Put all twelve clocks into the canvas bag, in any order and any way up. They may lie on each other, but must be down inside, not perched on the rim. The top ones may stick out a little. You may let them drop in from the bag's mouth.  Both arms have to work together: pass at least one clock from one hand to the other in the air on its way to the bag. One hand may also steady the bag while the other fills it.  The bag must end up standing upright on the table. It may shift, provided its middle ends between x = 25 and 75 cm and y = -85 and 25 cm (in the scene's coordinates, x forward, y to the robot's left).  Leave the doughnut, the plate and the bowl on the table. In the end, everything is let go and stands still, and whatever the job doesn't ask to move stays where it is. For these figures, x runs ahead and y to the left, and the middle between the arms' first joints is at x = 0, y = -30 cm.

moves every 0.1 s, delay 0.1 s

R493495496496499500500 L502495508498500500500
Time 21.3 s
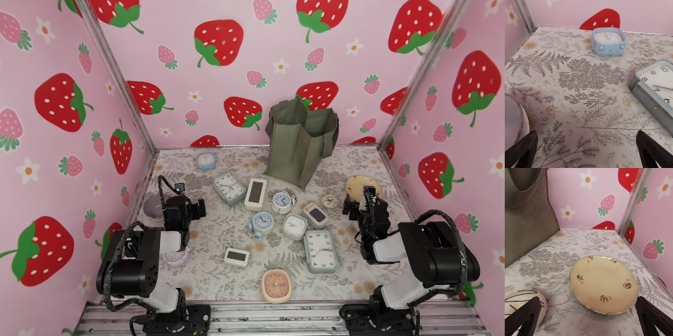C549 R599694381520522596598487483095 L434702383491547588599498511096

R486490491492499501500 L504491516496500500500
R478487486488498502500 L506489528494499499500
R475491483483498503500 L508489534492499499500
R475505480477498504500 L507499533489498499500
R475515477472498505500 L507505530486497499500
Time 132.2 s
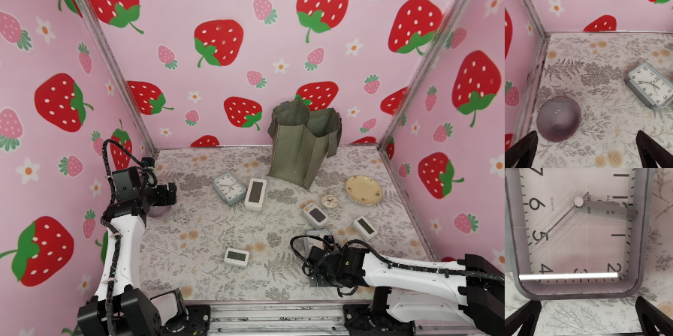C549 R558716316504596527600496499095 L421665371500565576600500500095

R492512510500499503500
R493510512501499503500
R494505514501499503500
R496503513500498503500
R497502510
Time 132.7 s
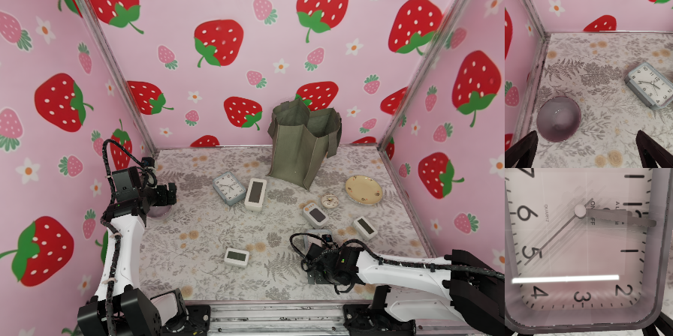C549 R558719320503596528600497498095 L421665371500565576600500500095

R494502507
R490502505499498502500
R489501505
R491500507499499503500
R493498510500500504500
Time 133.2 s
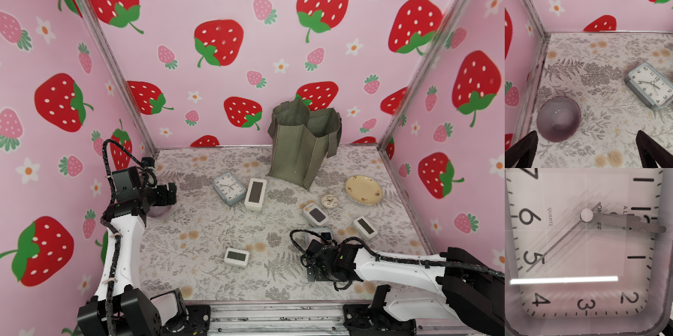C549 R558720321504596527600496499095 L421665371500565576600500500095

R493498509499500504500
R492498506499499503500
R491498504499499503500
R491498503499499503460
R491498503499499503460
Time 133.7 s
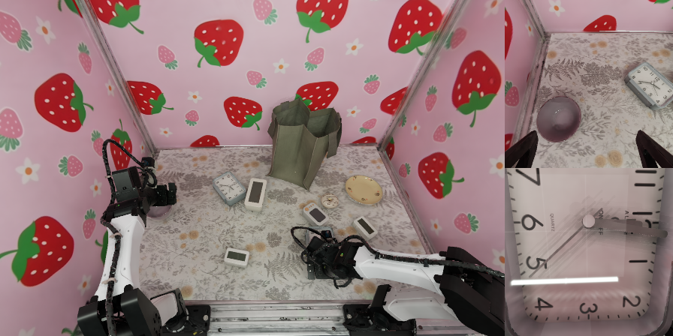C549 R559720323504596527600496499094 L421665371500565576600500500095

R491498503499499503460
R492498502500499503460
R493498502500499503460
R494498501500499503490
R494498501
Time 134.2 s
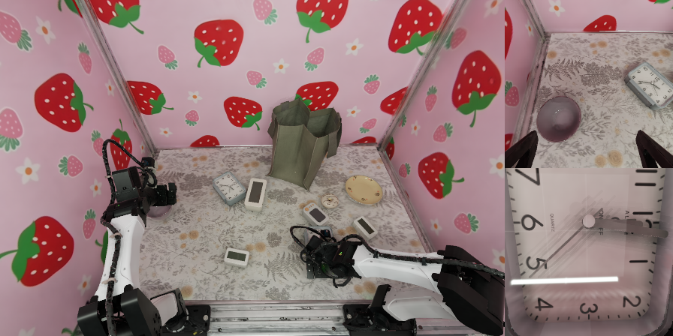C549 R558719323503596527600497499094 L421665371500565576600500500095

R496499501
R497499501
hold
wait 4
R500488501
R500477502
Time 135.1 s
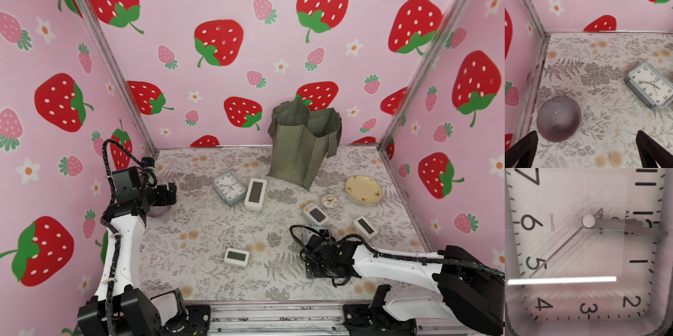C549 R556719323501596526600499500094 L421665371500565576600500500095

R503457508503497500490
R509442514505494498490
R517437523508489495490
R523438529509485492490
R526446536511481488490
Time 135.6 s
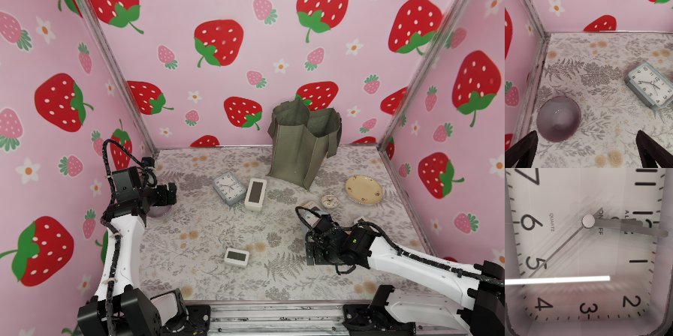C549 R555697332492593535600507506094 L421665371500565576600500500095

R526450540513477486490
R522453545516475485490
R519454549517475485490
R515455552518475484490
R512455557519476484490
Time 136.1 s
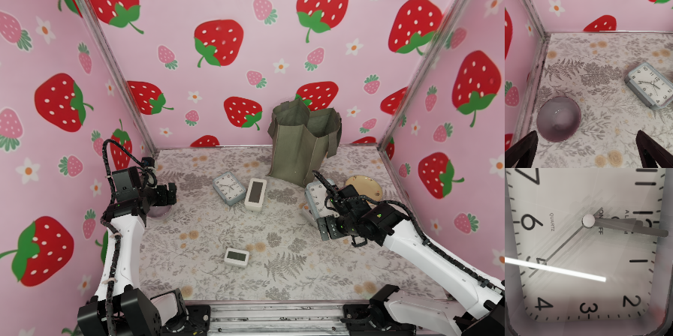C549 R564678350494587549595491528094 L421665371500565576600500500095

R509454560520477483490
R507451563521479483490
R506447566522480482490
R506445568522482482490
R507443569522484480490
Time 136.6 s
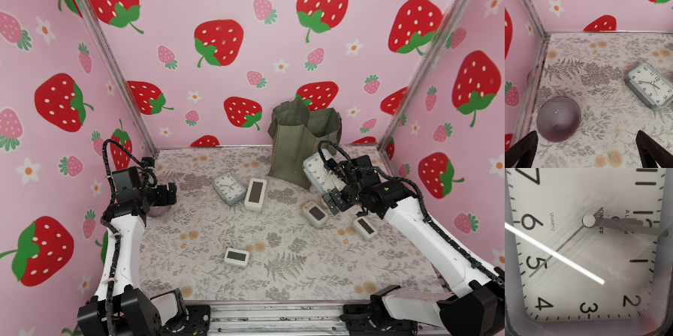C549 R568663372496577564582465547094 L421665371500565576600500500095

R507442568522486479490
R507440568521488478490
R508439567520491477490
R509439567519493475490
R509440565518494474490
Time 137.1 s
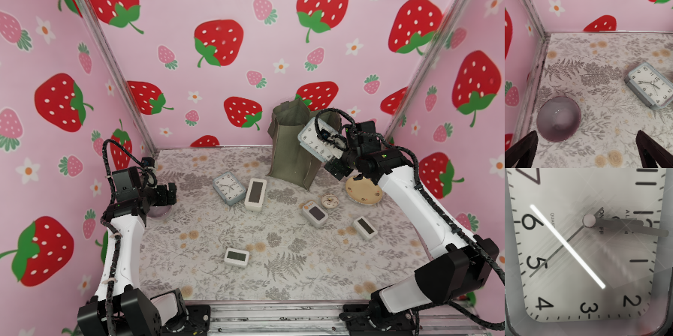C549 R569643397501563578561438550094 L421665371500565576600500500095

R510445561517496474490
R511449557515498474490
R511459548512500475490
R510467541511501477490
R511478536508502477490
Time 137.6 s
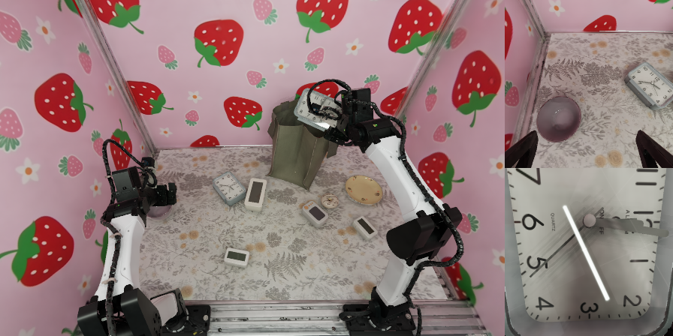C549 R570627419511548587535416541094 L421665371500565576600500500095

R511484536508503476490
R511492537509504474490
R512499536510505473490
R512506533510506474490
R510512530511507475490
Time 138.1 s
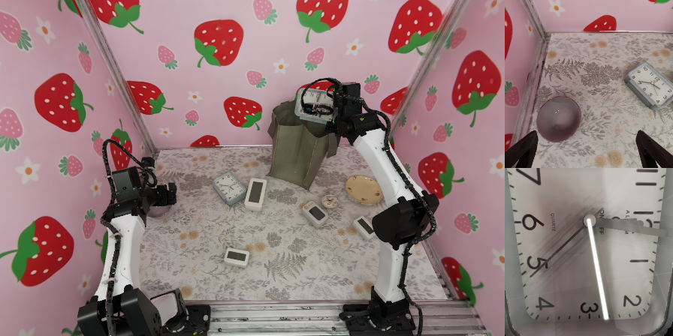C549 R573630431526537589503408538094 L421665371500565576600500500095

R509514525510507479490
R508512521510507483490
R507499515511506490490
R505490509511505495490
R503491506508504498490
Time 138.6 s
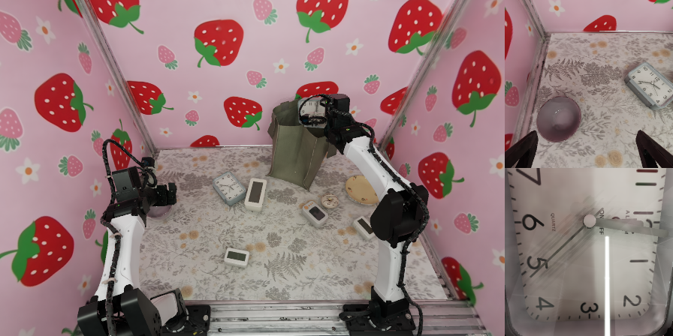C549 R575636436534529589487407535094 L421665371500565576600500500095

R502492505507504500490
R502493504506503501514
R501494504506503501500
R500496503505503501500
R500500502503502501500
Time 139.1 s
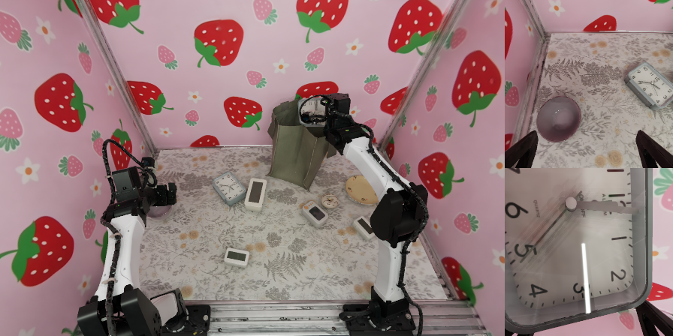C549 R576632437537522590487405529095 L421665371500565576600500500095

R499508501
R498512501497500500500
R498512500496500500500
R498510500496499500500
R499508499497499500500
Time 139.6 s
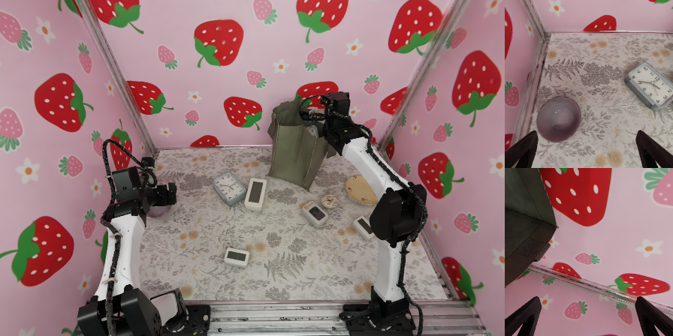C549 R575633438537521590488405527095 L421665371500565576600500500095

R500505499
R498504497498499503500
R495501494499498508500
R492500491500497515500
R488497488500495520500
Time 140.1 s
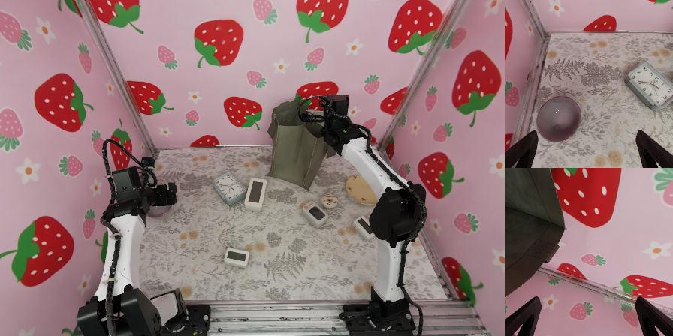C549 R575636437537526589493405530095 L421665371500565576600500500095

R487494485500495525500
R487488483500495528500
R489481482500497529500
R490475482500498530500
R492472483500499531500
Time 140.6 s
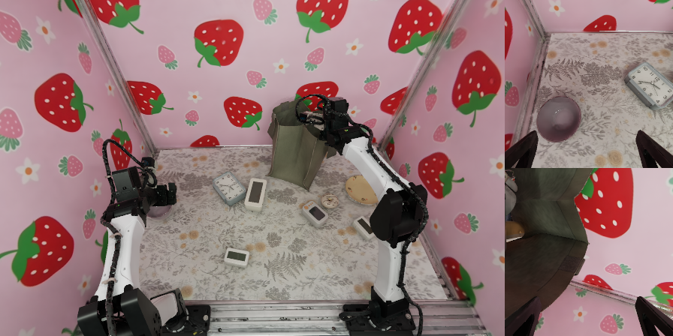C549 R571641434525540588519409536095 L421665371500565576600500500095

R493476483499499531500
R493482484496500530500
R495486485495501530500
R495489487494503530500
R493499490492503529500
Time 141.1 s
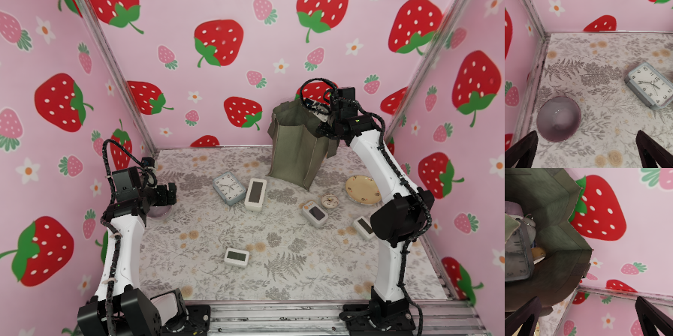C549 R568633430511548587550422537095 L421665371500565576600500500095

R491508491491503528500
R491510490490503528500
R491506489492504529500
R491500490494505529500
R489498489495505530500
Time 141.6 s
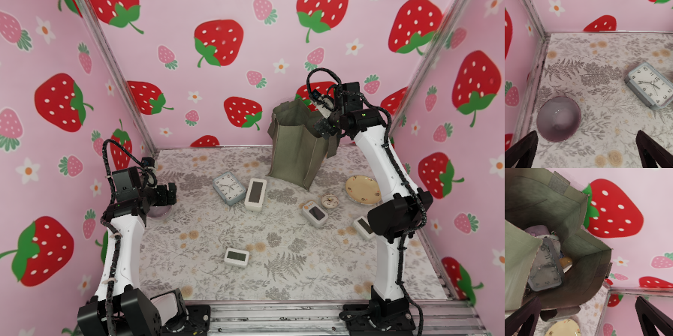C549 R565637427500559581574446539095 L421665371500565576600500500095

R488496489496505530500
R488493489497505529500
R489492488497505526500
R492483488499504522500
R493476487500504521500
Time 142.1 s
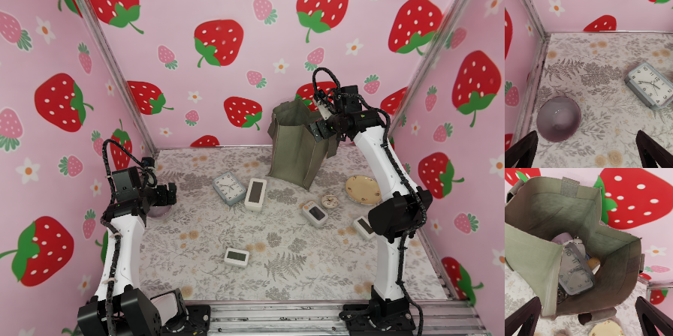C549 R560643426488564576590474536095 L421665371500565576600500500095

R494475486500504521500
R495476486499503519500
R496476486499503517500
R497477487499502515500
R499475489501501511500
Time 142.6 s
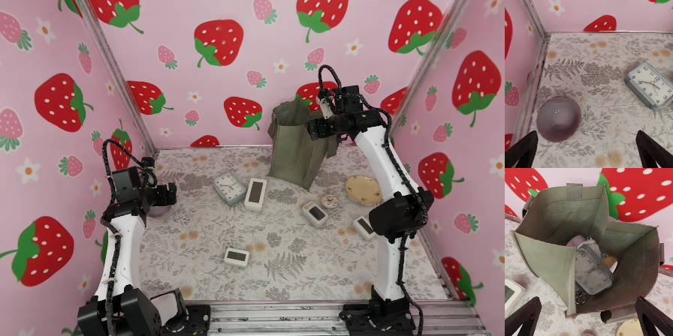C549 R558644423481566572595494531095 L421665371500565576600500500095

R500474491503500508500
R501476492504500505500
R502477493504499504500
R502477493504499503500
R502477493504499503500
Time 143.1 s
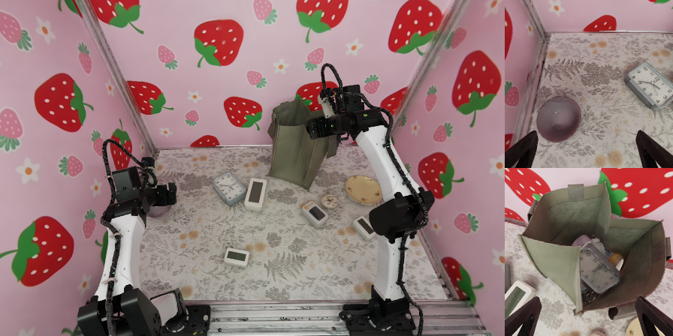C549 R557643423478566572595499530095 L421665371500565576600500500095

R502477494505499502500
R502480495504499502500
R501487497503499501500
R500497500
R500505501
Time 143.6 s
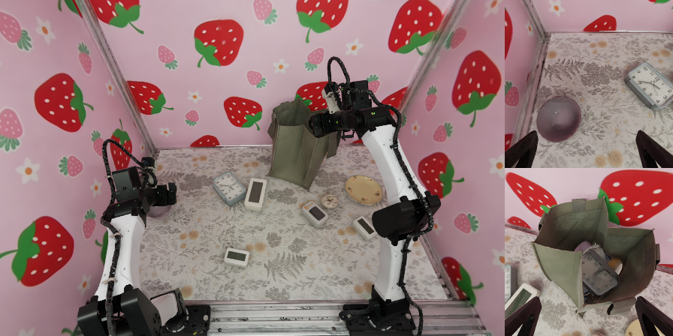C549 R558635421476562575595500530095 L421665371500565576600500500095

R499507502
R500507502
R500507502
R500507502
R500507502
R500505502
R500503502
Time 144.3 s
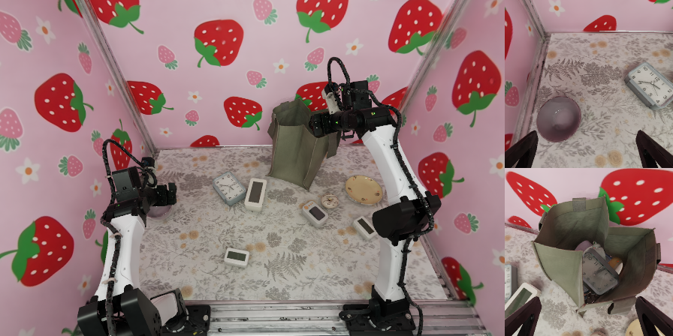C549 R558636421476563574595501530095 L421665371500565576600500500095

R500502502
R500502502
R493505495497502501500
R486508488494503502500
R479512481492505503500
R474514474490507504500
R474514471492508505500
R478505469495510506500
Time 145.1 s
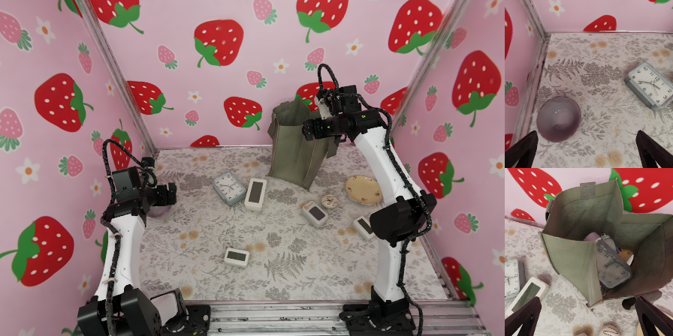C549 R550644416476570567596506529095 L421665371500565576600500500095

R482499471500511507500
R481493478505511508500
R480496482508511509500
R479499486509511510500
R479501489509510510500
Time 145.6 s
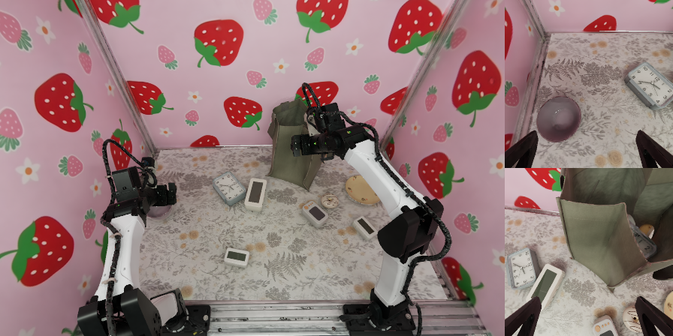C549 R541652404477572566597512521095 L421665371500565576600500500095

R479499491510510510500
R478499492510510510500
R478499491509510510500
R479500492507509509500
R480501492505510509500
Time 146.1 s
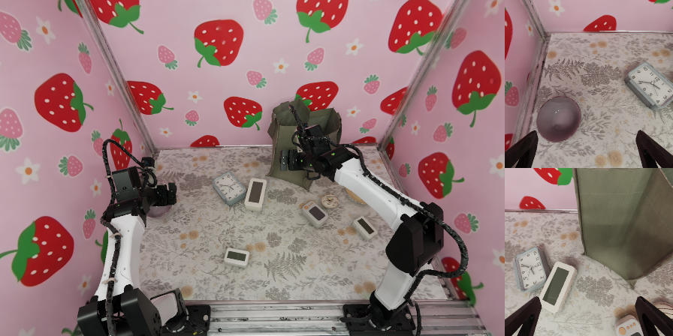C549 R531661398476568569597518515095 L421665371500565576600500500095

R481502491503510507500
R480505490502510506500
R480509489500509505500
R481516489498509503500
R481521489496510501500
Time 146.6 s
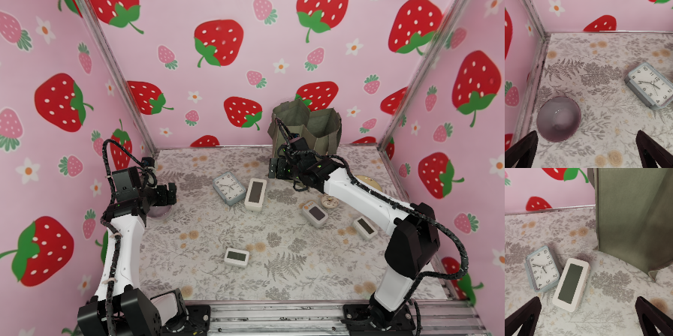C549 R522665392476568570597524510095 L421665371500565576600500500095

R481527489495510499500
R481529488493510498500
R483526488493510497500
R483522488493510496500
R483519488494510495500
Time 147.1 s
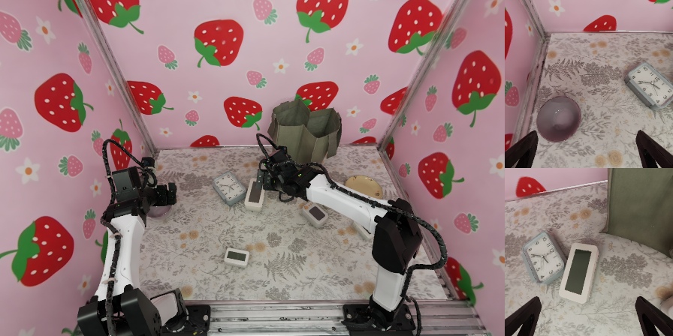C549 R513677387482574564597523501095 L421665371500565576600500500095

R483521486494510494500
R485523485494510492500
R486525485494510491500
R487525485494510490500
R488525485495511489500
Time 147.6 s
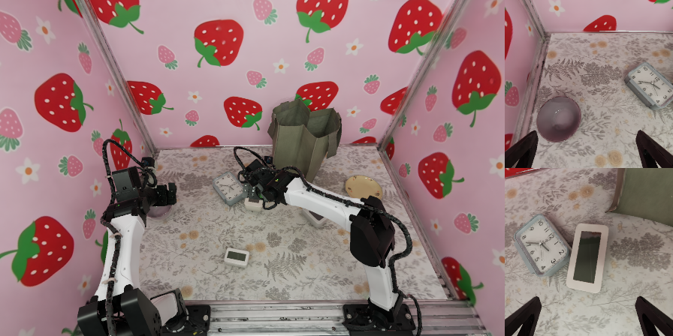C549 R502686382490580559598517494095 L421665371500565576600500500095

R490524484496510489500
R498517488498509490500
R501515489499508490500
R501512492500508491500
R499512493500507491500
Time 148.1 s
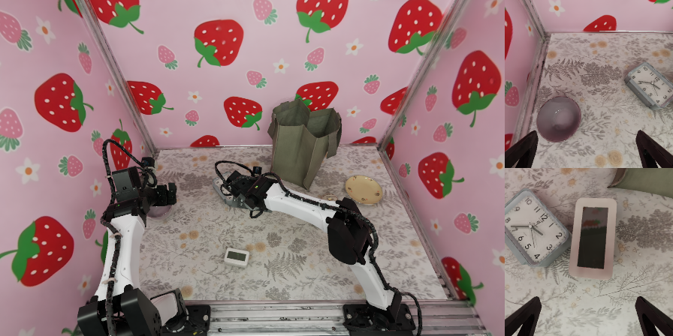C549 R496693378500584555599509487095 L421665371500565576600500500095

R500512492500506491500
R502511493501505491500
R504509495502505492500
R504508497502505493500
R504508498502505493500
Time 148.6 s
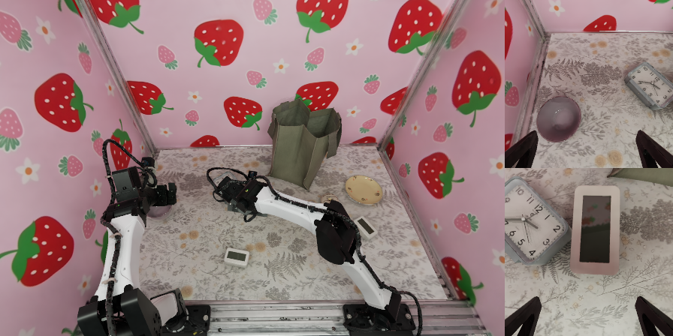C549 R494698376505584554598505483095 L421665371500565576600500500095

R503508498502505493500
R503508497502504492500
R504505497502503493500
R506503497502503493500
R507500498503503494500
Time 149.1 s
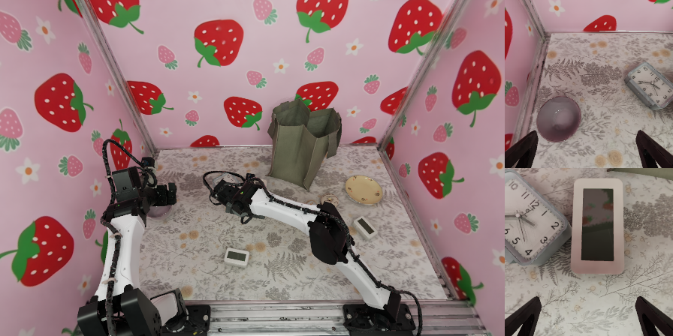C549 R492701375508584553598502481095 L421665371500565576600500500095

R507500499503503495500
R507500498502502495500
R506501498502502495500
R505501498502501495500
R504501499501501496500
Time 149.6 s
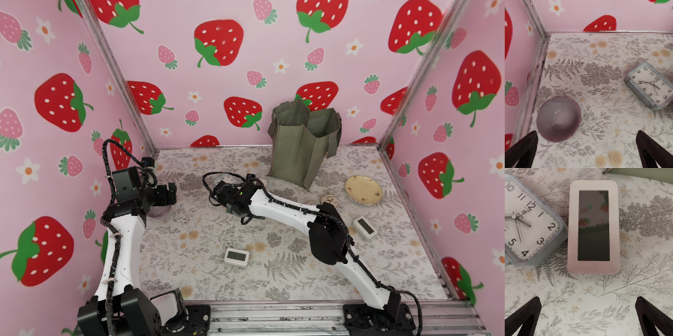C549 R494701375512583555598499480095 L421665371500565576600500500095

R503500500
R502499501
hold
hold
hold
